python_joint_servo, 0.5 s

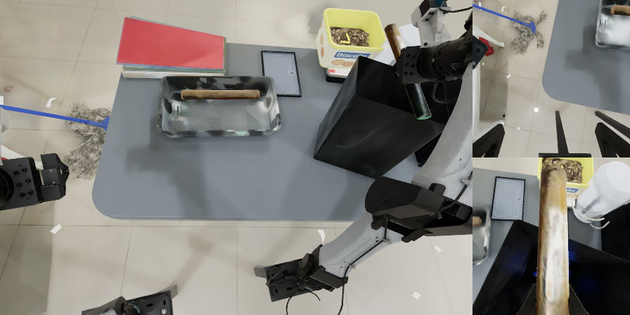R joints -34 112 142 -84 -8 -25, 378 -461 349, 56 -22 -80, -18 -97 15, 25. L joints 14 76 98 -84 5 12, 269 279 318, 49 2 -87, 0 -100 -3, 95. Camera 75 13 724, 38 -17 -91, -21 -97 9
right.servo_j([-0.602, 1.947, 2.470, -1.461, -0.136, -0.428])
right.gripper.move(0.025)
left.servo_j([0.236, 1.318, 1.716, -1.466, 0.093, 0.214])
left.gripper.move(0.095)

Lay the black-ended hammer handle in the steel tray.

right.servo_j([-0.337, 1.953, 2.507, -1.501, -0.095, -0.515])
right.gripper.move(0.000)
